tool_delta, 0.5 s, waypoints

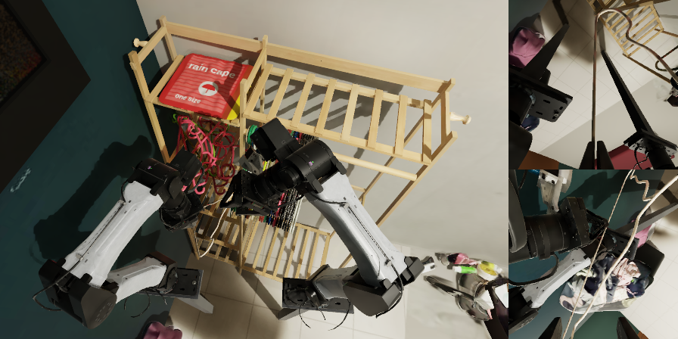R -40 573 246, -69 72 -12, 73 69 -4, 45. L -160 732 266, 15 99 -6, 85 -10 51, 4. Camera 921, 1 86 51, 100 -1 0

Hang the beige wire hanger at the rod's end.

R500499501500499500499 L494496498502497499496
